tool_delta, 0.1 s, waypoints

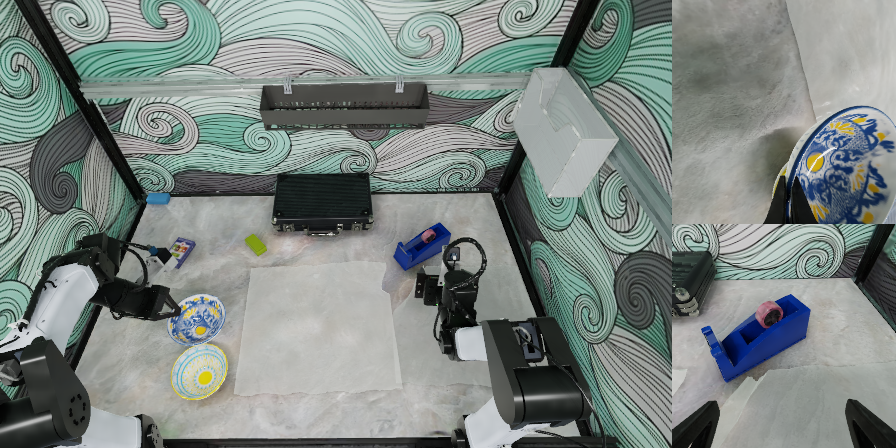R 248 803 518, 9 41 91, 100 -4 -8, 93. L -361 752 396, 44 88 19, 88 -39 -27, 5. Camera 896, -1 76 65, 100 1 0

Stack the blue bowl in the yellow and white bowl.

L459518496491495515495
